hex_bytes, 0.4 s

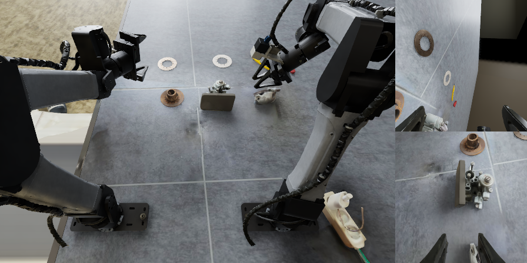R 195 427 436, -68 73 -3, 3 8 100, 39. L -170 376 506, 40 31 86, 12 -95 29, 93. Camera 560, 0 87 50, 100 0 0

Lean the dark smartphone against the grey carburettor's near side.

7F980380480080080092E800800800800800800000
